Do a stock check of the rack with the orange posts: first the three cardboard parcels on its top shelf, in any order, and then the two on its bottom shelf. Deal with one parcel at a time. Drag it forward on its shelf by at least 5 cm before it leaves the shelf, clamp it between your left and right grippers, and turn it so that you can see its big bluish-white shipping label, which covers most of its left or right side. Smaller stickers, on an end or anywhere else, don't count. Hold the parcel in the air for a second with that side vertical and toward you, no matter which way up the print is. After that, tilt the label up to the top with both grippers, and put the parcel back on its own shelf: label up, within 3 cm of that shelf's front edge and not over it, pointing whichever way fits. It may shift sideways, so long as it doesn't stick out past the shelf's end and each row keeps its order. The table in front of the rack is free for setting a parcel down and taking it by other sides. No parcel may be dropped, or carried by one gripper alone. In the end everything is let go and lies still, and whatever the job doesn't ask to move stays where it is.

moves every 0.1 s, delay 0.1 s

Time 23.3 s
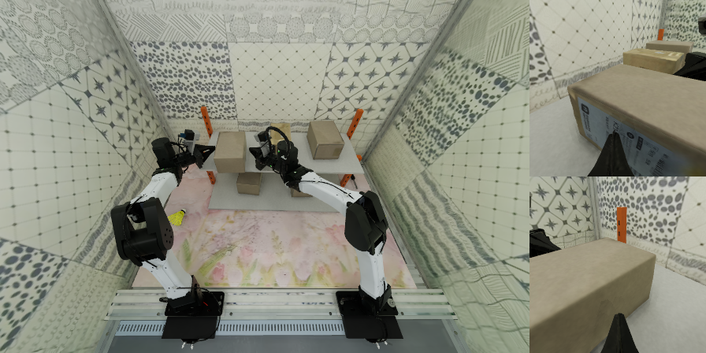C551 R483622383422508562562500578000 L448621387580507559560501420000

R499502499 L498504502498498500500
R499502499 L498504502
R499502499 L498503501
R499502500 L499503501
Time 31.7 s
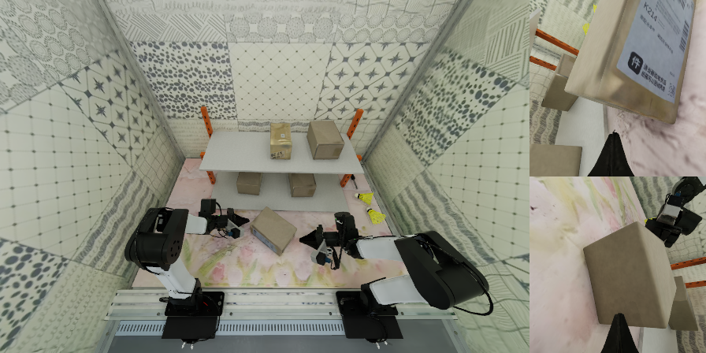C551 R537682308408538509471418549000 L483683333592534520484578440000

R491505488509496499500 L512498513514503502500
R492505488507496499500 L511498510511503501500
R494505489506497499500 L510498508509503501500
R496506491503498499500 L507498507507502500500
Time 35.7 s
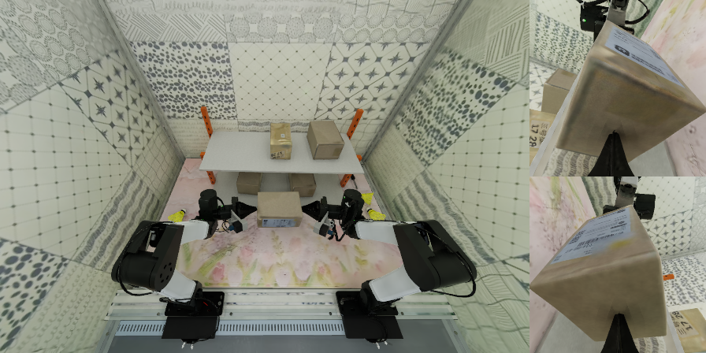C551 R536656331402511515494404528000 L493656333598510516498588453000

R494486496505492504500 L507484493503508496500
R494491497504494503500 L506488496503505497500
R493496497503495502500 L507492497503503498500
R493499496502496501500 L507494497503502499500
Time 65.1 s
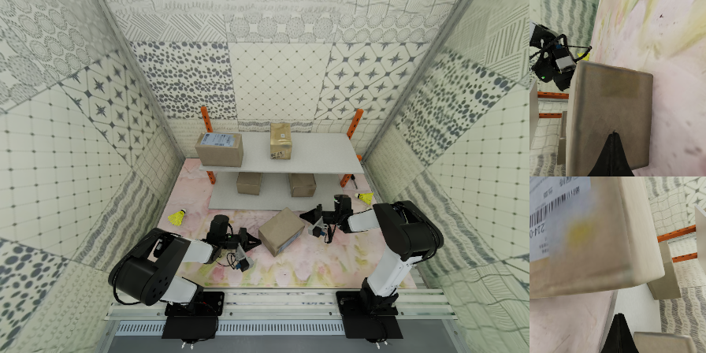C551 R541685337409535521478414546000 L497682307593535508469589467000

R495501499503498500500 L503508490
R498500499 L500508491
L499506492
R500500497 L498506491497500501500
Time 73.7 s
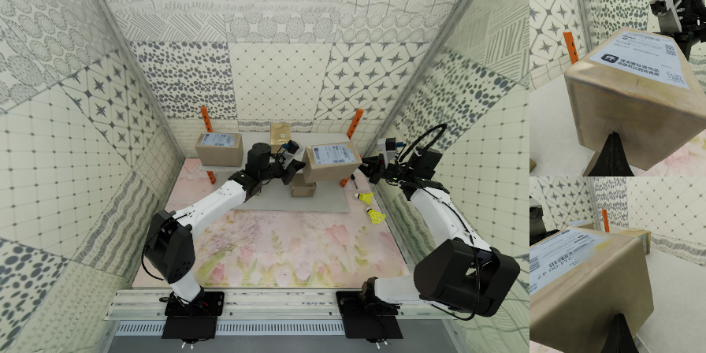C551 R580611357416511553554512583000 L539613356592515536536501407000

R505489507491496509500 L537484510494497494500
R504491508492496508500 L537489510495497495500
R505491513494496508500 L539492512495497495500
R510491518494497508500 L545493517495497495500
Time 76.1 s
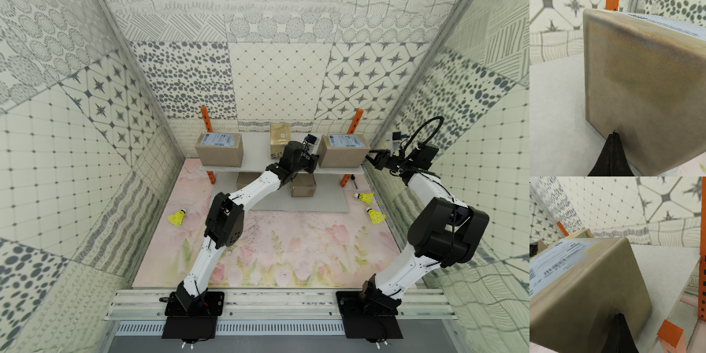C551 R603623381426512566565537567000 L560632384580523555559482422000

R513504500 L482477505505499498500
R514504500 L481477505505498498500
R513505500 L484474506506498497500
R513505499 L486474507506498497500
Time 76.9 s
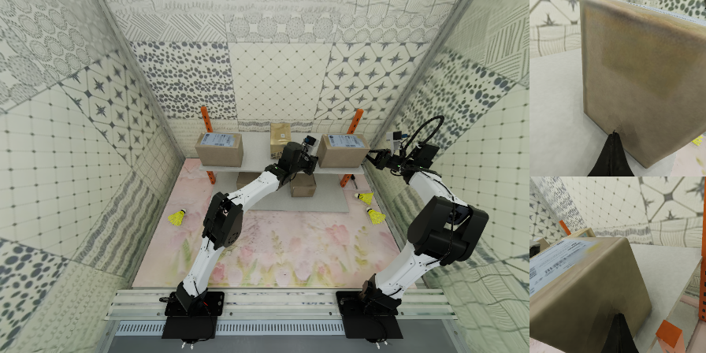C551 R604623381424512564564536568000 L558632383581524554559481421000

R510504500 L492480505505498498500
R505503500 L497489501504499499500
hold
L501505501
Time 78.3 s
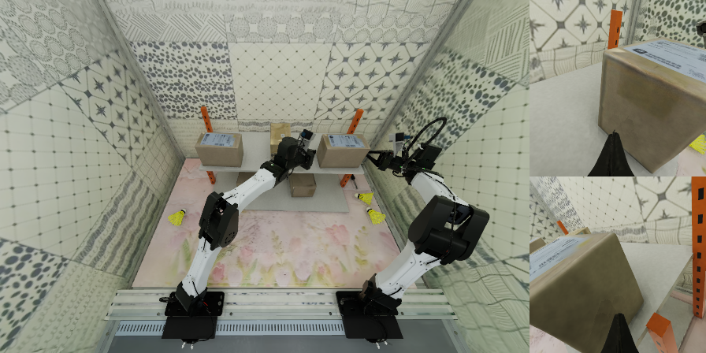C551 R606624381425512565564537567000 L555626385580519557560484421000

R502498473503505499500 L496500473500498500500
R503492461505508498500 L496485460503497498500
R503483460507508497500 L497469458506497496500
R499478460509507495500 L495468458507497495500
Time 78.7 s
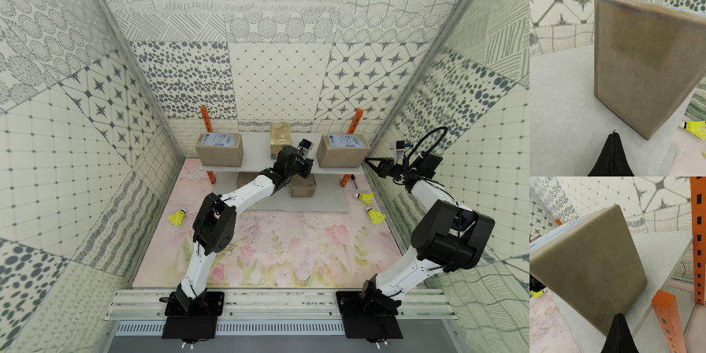C551 R607627372428511569567538564000 L553632374578525557562485423000

R496481460508507495500 L491471461507496495500
R493489458506507496500 L487479462506494496500
R485491460505506496500 L484480464506494496500
R478491464505506496500 L481479466506494495500
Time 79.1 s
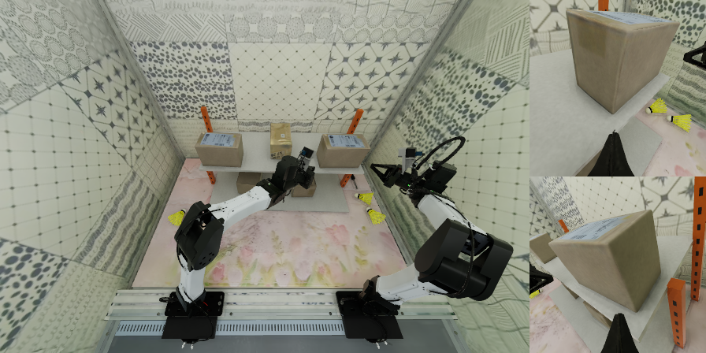C551 R605624361432510572571531563000 L551629363576523560564488424000

R475493469505506496500 L479479471506494495500
R469495477505506496500 L475479479506494496500
R463496485504505497500 L473480485506494496500
R460497489503505497500 L472484488505495497500
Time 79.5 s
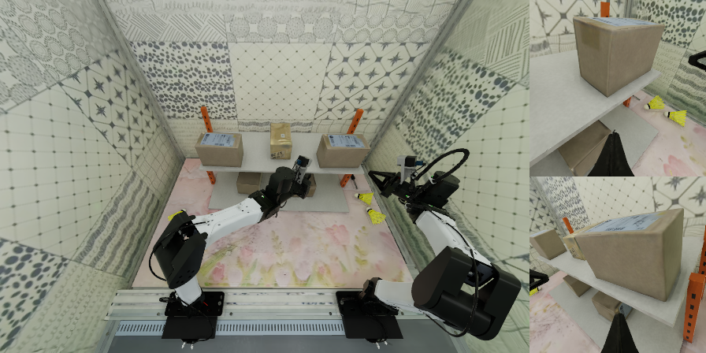C551 R596622351434509574574525563000 L544627353574520565567490427000

R461498494503507497500 L471487493505495497500
R462498498503508497500 L471488498505495498500
R463500502503509498500 L471489500505496498500
R465501506503510498500 L469490505505496498500
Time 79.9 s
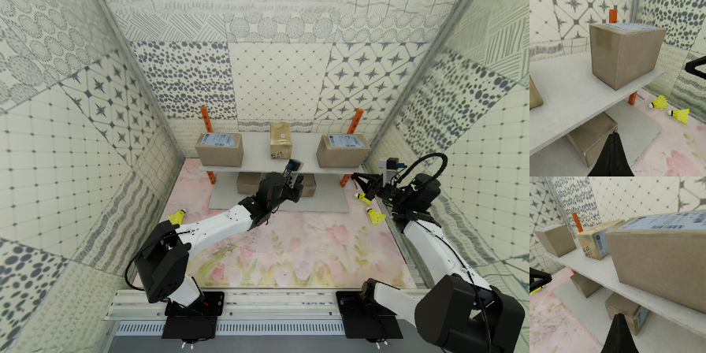C551 R579621348432509573573521565000 L535626350571518568570491429000

R467501508503511498500 L469490506504496498500
R468500509504512498500 L471490506504497498500
R469499512504512498500 L472491507504497499500
R470498514505512498500 L473492508505498499500
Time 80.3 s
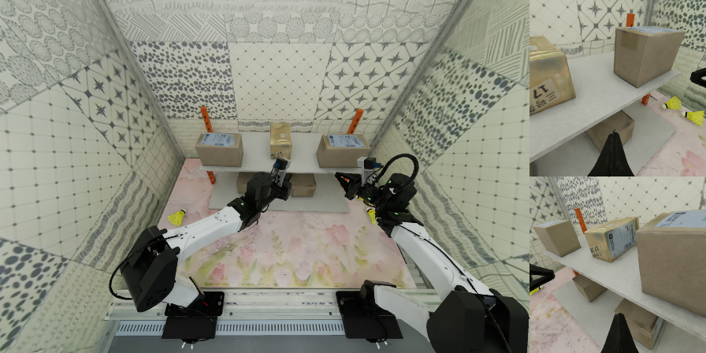C551 R564623350434510574574517565000 L525625353566516573575493434000

R471497516505512498500 L475493509505499499500
R473498521505513498500 L476493512504499499500
R473495525506513498500 L477493513504500499500
R474489527508513498500 L478493514505500499500
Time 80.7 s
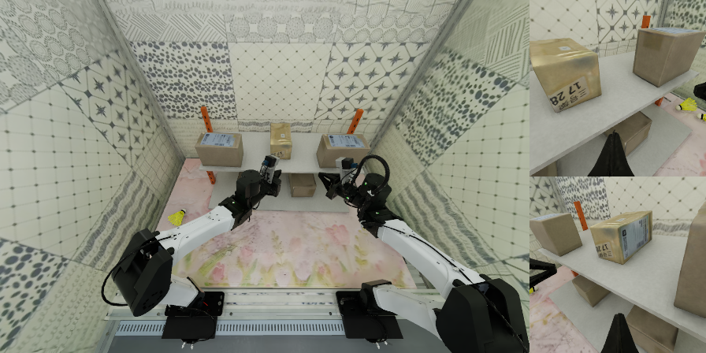C551 R549626353436513576577515562000 L515625358562515577579495438000

R476485530510512498500 L479493518505500499500
R478484532510512498500 L481494521505499499500
R480484534510511498500 L484495524505499499500
R490484524509509499500 L493497517503501500500
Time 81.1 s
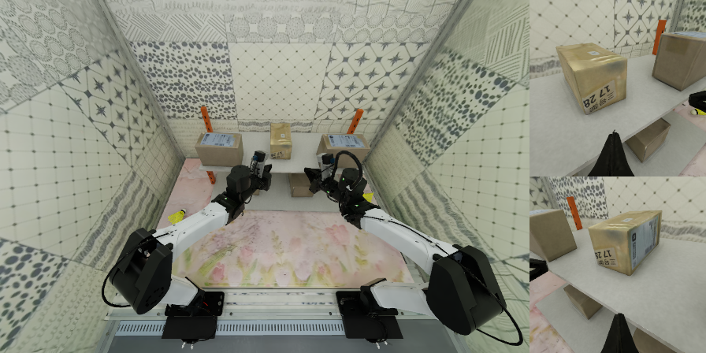C551 R538628362440514579580510559000 L506625365558512581581497442000

R495484523509509499500 L498499520503501500500
R498484522508508499500 L501494520504502500500
R495484524508507500500 L500492523504501499500
R495487520507506500500 L499493521503501499500
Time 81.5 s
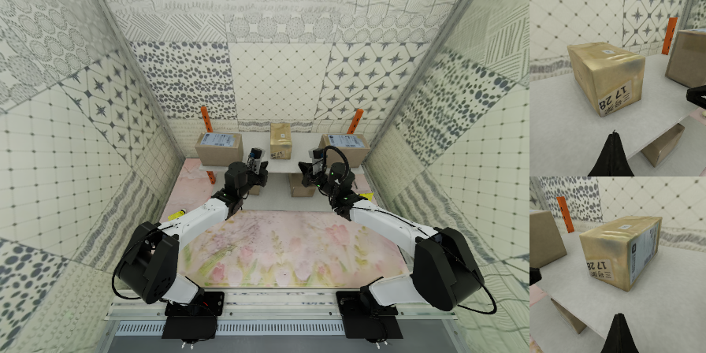C551 R533628369444513582583506555000 L503626371556512582583499444000

R497488516507505500500 L501493518503501499500
R499487512506505500500 L502493514503501499500
R500486511506504500500 L503494512503501499500
R500486510506504501500 L503495512503501499500
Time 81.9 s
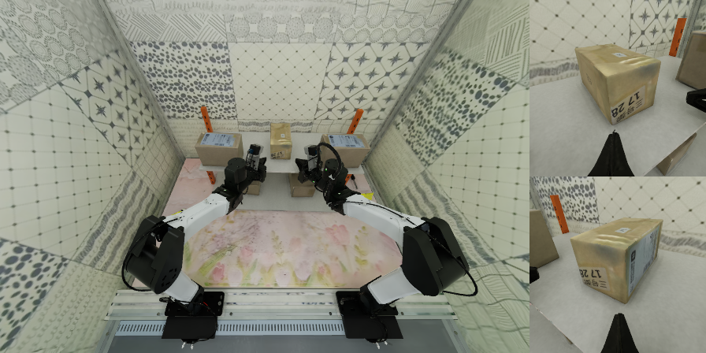C551 R531628374446513583584503554000 L502626376555511583584499445000

R501488510506504501500 L503495513503501499500
R501490510505504501500 L503495513503501499500
R501489510505504501500 L503494512503501499500
R502487507505504501500 L503494509502502499500
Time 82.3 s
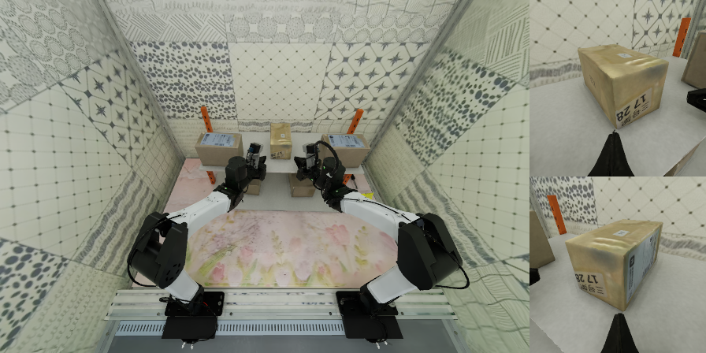C551 R531628377447512584584502554000 L501627379554511584584500446000

R503487504505504501500 L503494507502502499500
R503488502505503501500 L504494505502502499500
R503488502504503501500 L504495504
R503488502504503501500 L505495504
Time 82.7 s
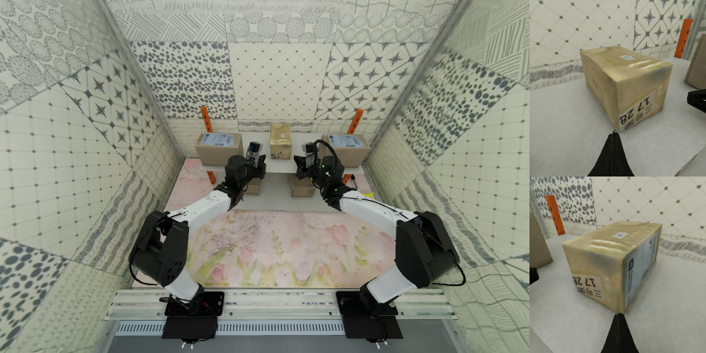C551 R530628378447512584585501553000 L501626380553510584584500446000

R503488502504503501500 L505495504
R503490501504503501500 L504496503
R502492501503502501500 L502498502
R501493500
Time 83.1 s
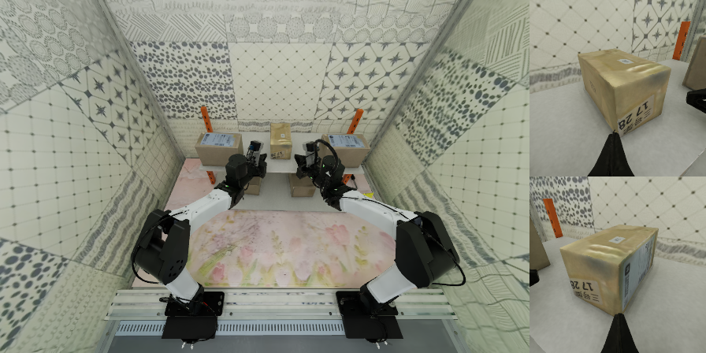C551 R531626379449510585586500551000 L502625381555509583584500445000

R500496499
R500497499
R500498499
R500498499
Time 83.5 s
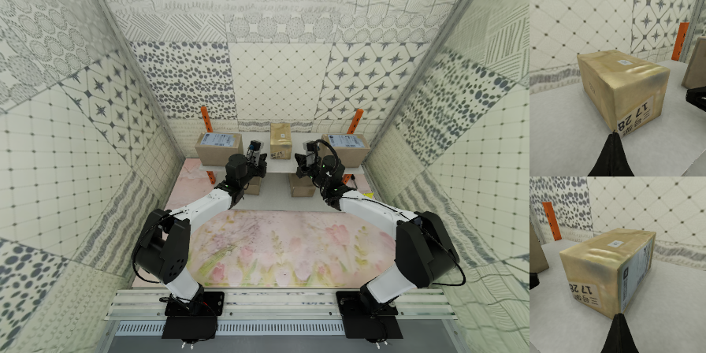C551 R531626379449509586586500551000 L502625381555509583583500445000

R500498499
R500498499
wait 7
R499500505 L500502506
R499501510 L500503512
R499504524499498500500 L501505525499500501500
R498514536497498499500 L503507534
R497525541494498498500 L504507534
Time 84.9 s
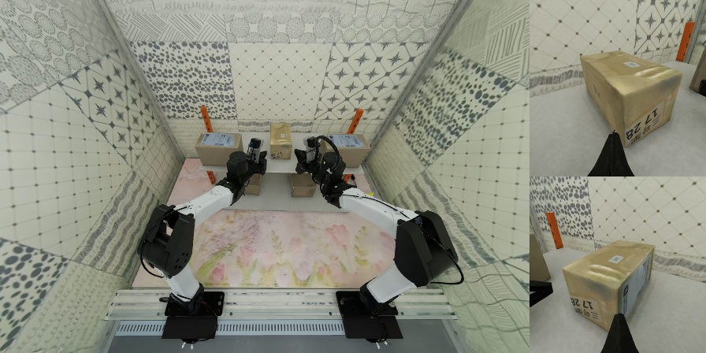C551 R530620382449504586586500551000 L502625387554508584584500445000

R498533538492498497500 L505511529497502502500
R494530525493499497500 L509511517496501502500
R490525517494500498500 L513508509497500502500
R485523508495500498500 L518508500497501501500
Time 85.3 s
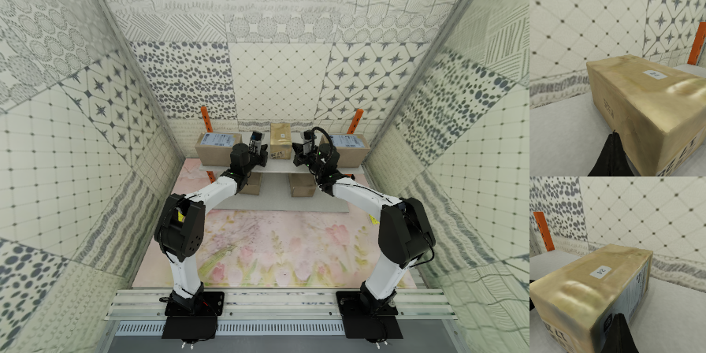C551 R529622392449505586586500552000 L503626397554508584584501446000

R481524505495499498500 L521508496496501501500
R478523494495496498500 L522506487497503501500
R477521486496493498500 L522504480498505500500
R475522472496488498500 L524504464498510500500
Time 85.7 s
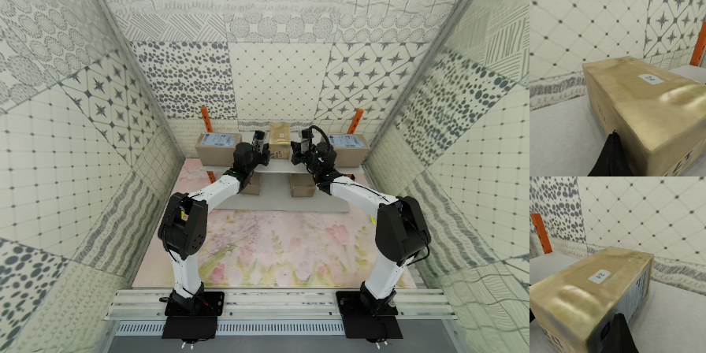C551 R528621393450504587587500550000 L505626398552508585585501447000

R472522458496484498500 L527504450498515500500
R473521460496484498500 L527503451498515500500
R474517456496483498500 L527501446498516500500
R476517451497483498500 L526500441499517500500
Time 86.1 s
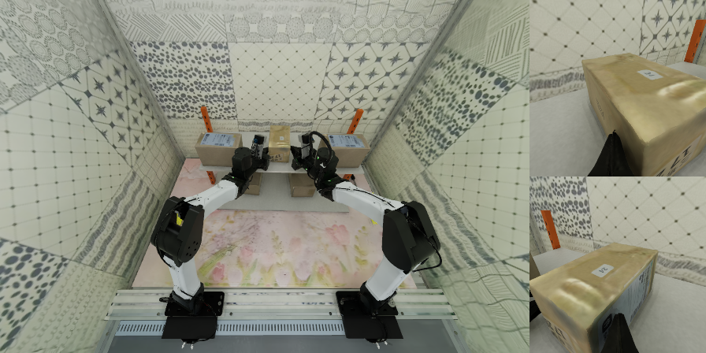C551 R527622386448505585585500552000 L505627392553508584585501447000

R476516453497483499500 L526500443499517500500
R480515453497486499500 L522498443499514500500
R484514455498489499500 L518498444500511500500
R489514461498492499500 L514497450500509500500
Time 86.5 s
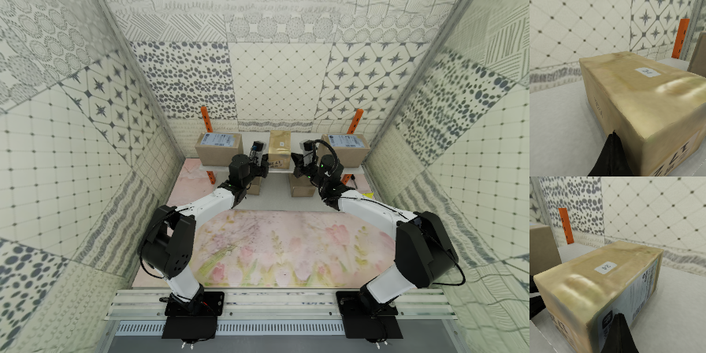C551 R527623376443506582582500557000 L504627381556509582583501444000

R493512470498495499500 L509497460500506499500
R500514489497497499500 L503498479499505500500
R506516501496498498500 L495499492499504500500
R510514512496498498500 L492497503499504500500
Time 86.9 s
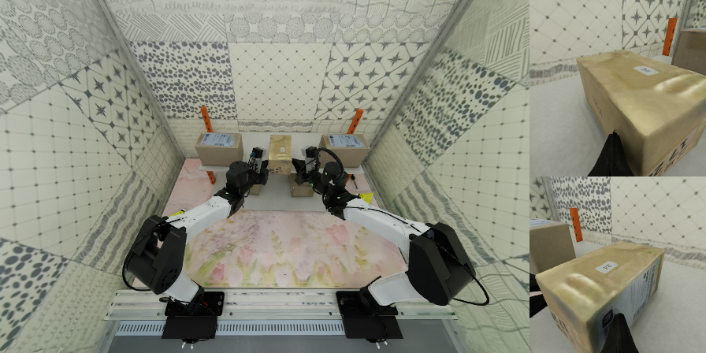C551 R527623368442506581581500558000 L504627373558510581581501442000

R512513520496498498500 L491495510499504500500
R509512519496499498500 L494495509
R503515520496499498500 L500498512
R498519519495498498500 L505504511497502501500
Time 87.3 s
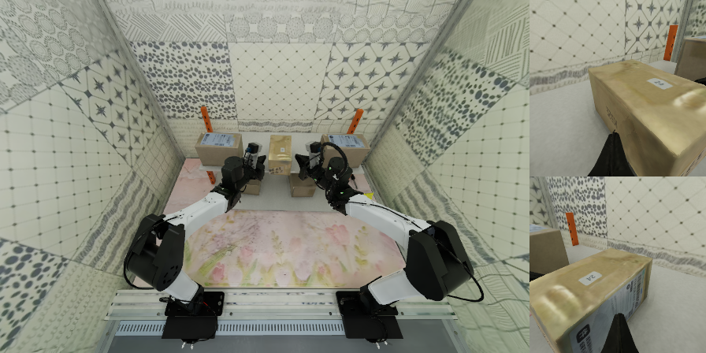C551 R530620372442504581581499558000 L501624377559507580581501441000

R498519521495499498500 L506506512497502501500
R499519519495499498500 L503506511497501501500
R501519517495500498500 L501505509
R501519514495500498500 L501504507
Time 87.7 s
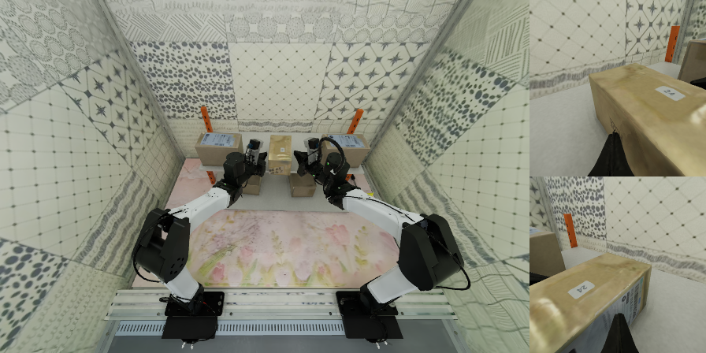C551 R529620377441504581581499559000 L502624381560507580580501440000

R501520514495500498500 L501504506
R501520514495500498500 L502504505
R501520515495500498500 L502505506
R501521514495500498500 L502505505498501501500
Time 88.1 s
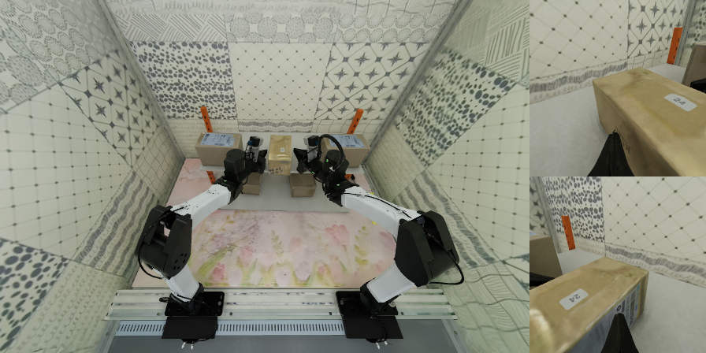C551 R529619380441503581581499559000 L503622384560507580580501440000

R501521511495500498500 L502507503
R501522508494500498500 L501507500
R501522507494500498500 L501506499
R501522507494500498500 L501504499
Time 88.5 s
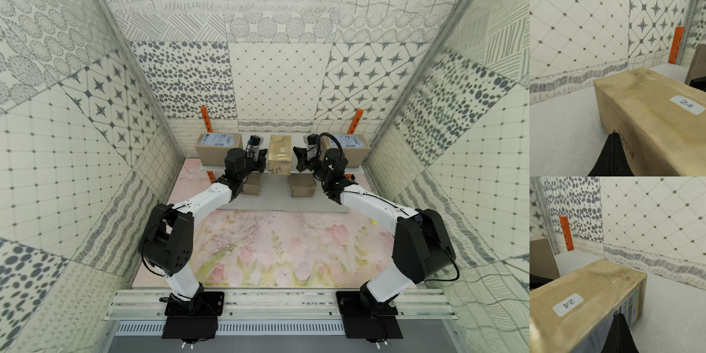C551 R529618381442503581581499558000 L503623385560507580580501440000

R501522507495500498500 L501504499
R502520506495500498500 L501504499
R501514503497500499500 L500504499
R500505500 L500503499
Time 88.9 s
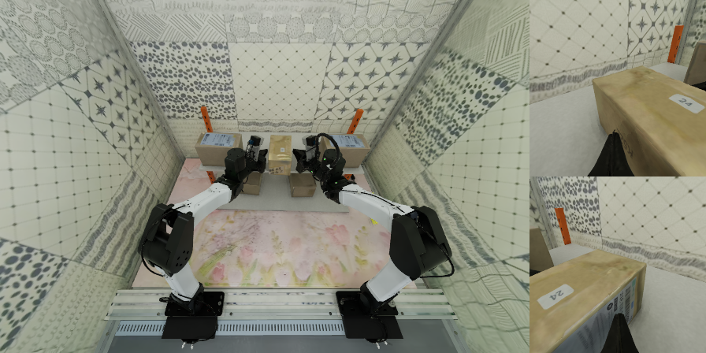C551 R529623383442507581581500558000 L503623385560508579580501440000

R500501499
hold
hold
hold
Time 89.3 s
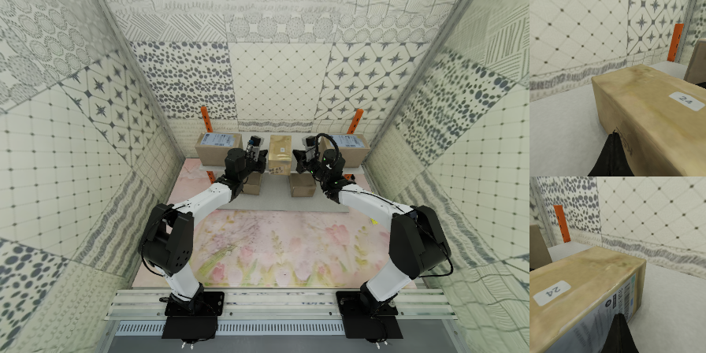C551 R529624383442508581581501558000 L503624385560509579580501439000

R498500498500498500500 L501500500
R496500496500496499500 L502501500499499500500
R489501495499495499500 L507501500
R484502495499495499500 L511501500
R479496491500493499500 L517494495501502499500
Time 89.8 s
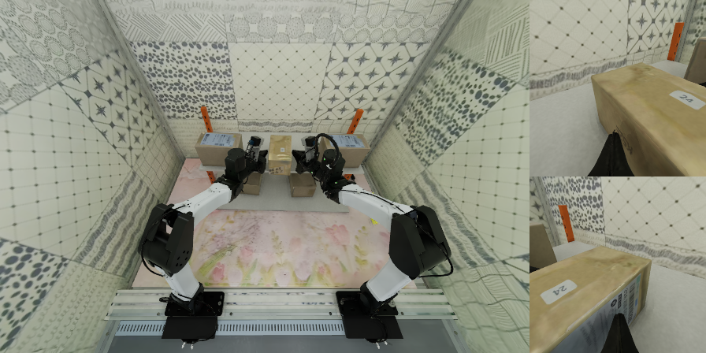C551 R528624382439508579579501561000 L503624385560509579580500439000

R475490487501491500500 L524489487502506499500
R478488481501488500500 L520488481502510500500
R479488474501485499500 L519487474501514500500
R480479461502480499500 L518479461502520501500
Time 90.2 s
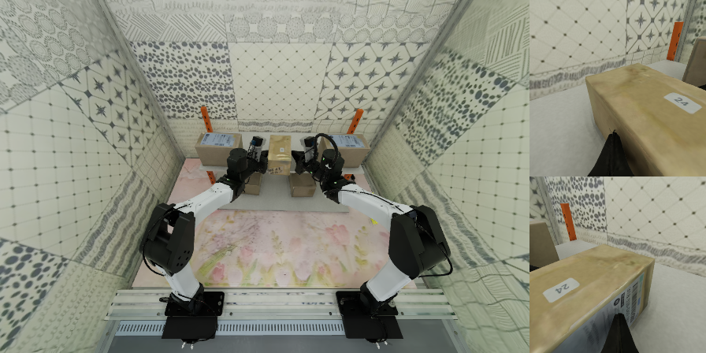C551 R527624382438509578579501562000 L505624385560510579580501439000

R482471449503475498500 L517470449503525501500
R484470439503473499500 L517470438504529501500
R486471435504472499500 L517471433504530500500
R487480441503475499500 L517480438503528500500
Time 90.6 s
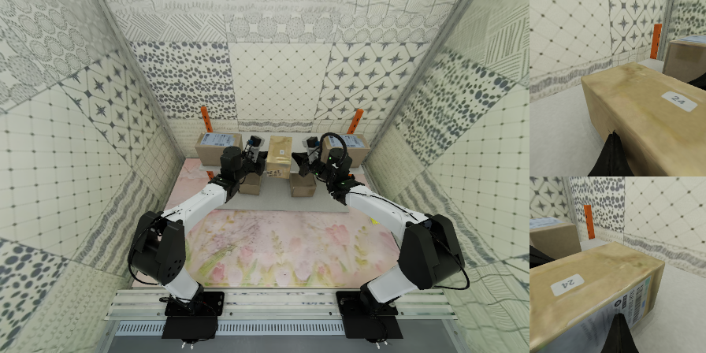C551 R527619372428510569569500572000 L504619376570511571571502430000

R488489441502477498500 L517489439502527500500
R489496440501478498500 L517494437502526501500
R491498439501478498500 L517496435502526501500
R491498438501478498500 L519495433503527501500
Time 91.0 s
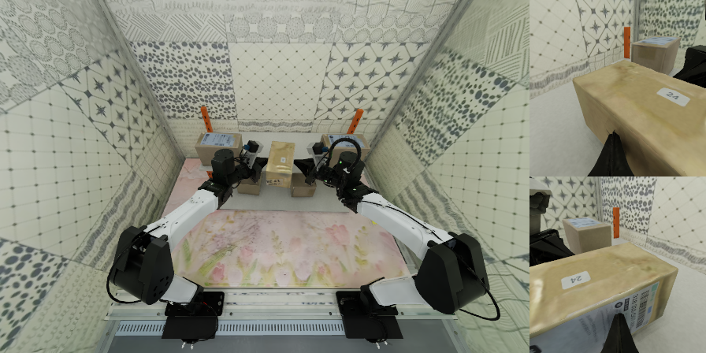C551 R527617358418511556557499582000 L505618364580512558558503419000

R492499438502479498500 L520496432504528501500
R493504439501480497500 L521500431503528502500
R492510441501480496500 L521507433503528503500
R492515443501481496500 L521512435503527503500
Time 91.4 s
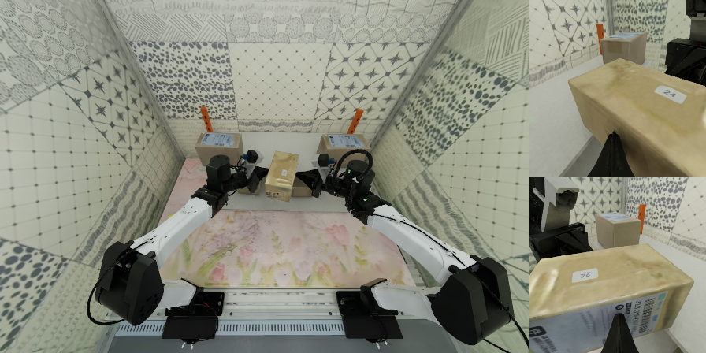C551 R528618343411513544544497590000 L506619351588515545545505411000

R491519444500481496500 L520516436503528504500
R492525449500482495500 L521524440503528504500
R492527454500483495500 L521528445503528504500
R493531457501484495500 L521532447503528504500
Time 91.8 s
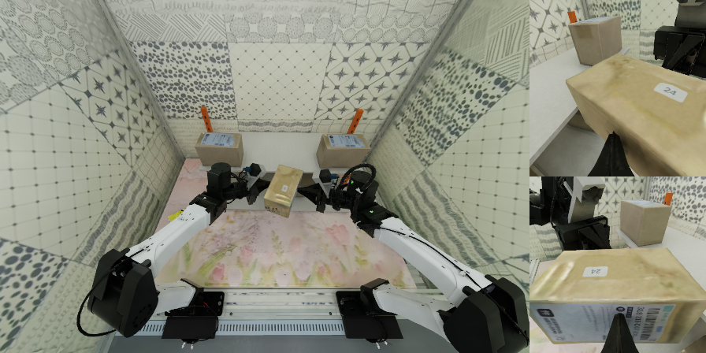C551 R528625330407518533533497594000 L507627341592521533532508406000

R493521467501487497500 L520520454503525501500
R492525473501489497500 L521521458505525500500
R492529478502490497500 L522524460507525500500
R492535479502490496500 L522529460507526500500
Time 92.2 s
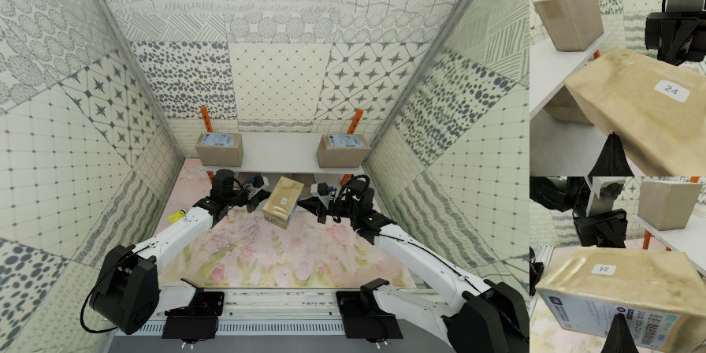C551 R528635323406523524524498597000 L508637336593528525522512403000

R492536483503490497500 L523532461507527500500
R492535488504491497500 L522532463508527499500
R493532491506493498500 L522531463507526498500
R493531495507494499500 L521532463507526497500
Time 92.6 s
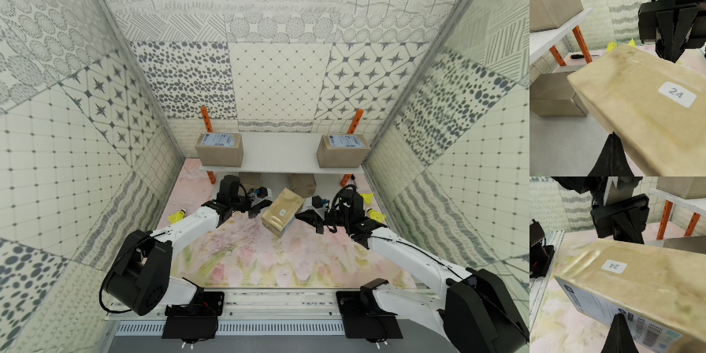C551 R528650317406529515517503599000 L509651335592535517511517402000

R493529498509495499500 L521532464506525497500
R492526502510496500500 L520532465505525497500
R492525505510497501500 L519534465504524497500
R492524507511497501500 L517535465503523497500
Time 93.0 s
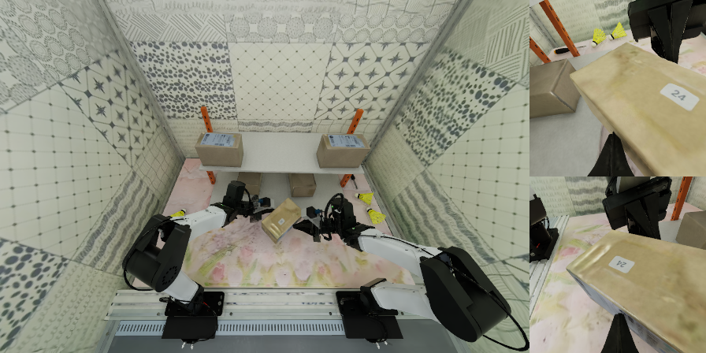C551 R528665314406534509512507599000 L511665334591539510500524403000

R493518510512498502500 L516530465502521496500
R493514510513498502500 L515528464500520496500
R493511511513499503500 L514526464499518495500
R494506507511499503500 L510519472498514496500
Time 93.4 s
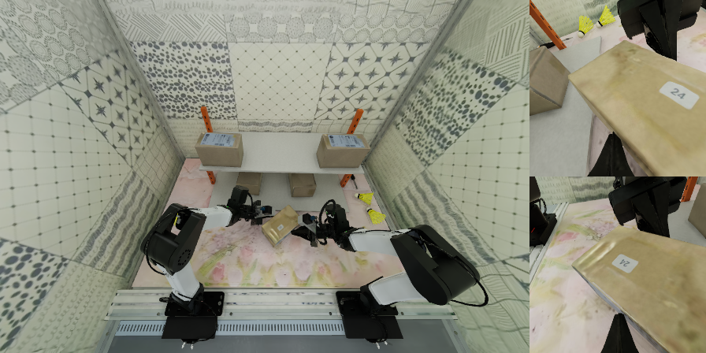C551 R528677313407536506510510599000 L512677334590543506492530405000

R495501504509499503500 L507514478497510497500
R502497498506499502500 L499504486498506498500
R509498492502499501500 L491500494498503498500
R518494496507498501500 L480499492500504498500
